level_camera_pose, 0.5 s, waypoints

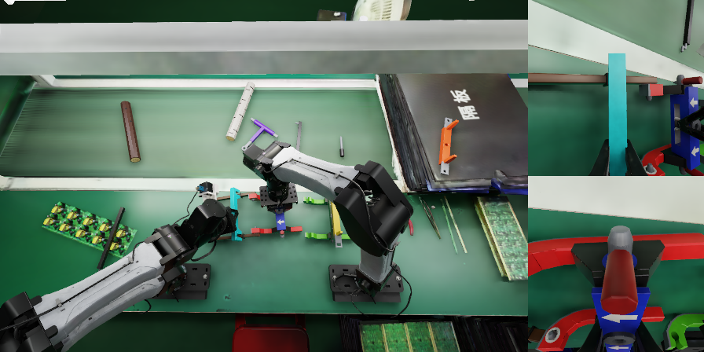R 35 725 189, 6 96 -26, 99 -4 9, 26. L -104 715 173, 40 77 50, 86 -50 9, 14. Camera 773, -1 92 38, 100 2 0
R509681297506596474599496509026 L474679293540577550586450509014

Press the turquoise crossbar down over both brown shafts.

R511681297510596474599492509000 L471682292535579550588454511000
